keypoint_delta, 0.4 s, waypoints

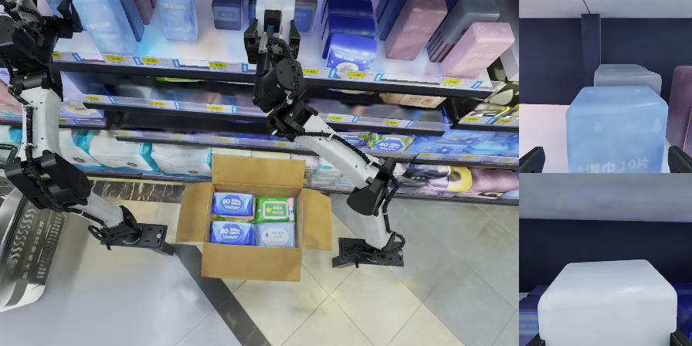R 40 431 550, 10 -26 96, 99 -2 -11, 71. L -508 470 670, 6 -18 98, 100 -1 -6, 93. Camera 966, 1 92 39, 100 -2 0

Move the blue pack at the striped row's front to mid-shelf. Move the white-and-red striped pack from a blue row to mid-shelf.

R485519504500514499480514509 L500500500505500500496499500
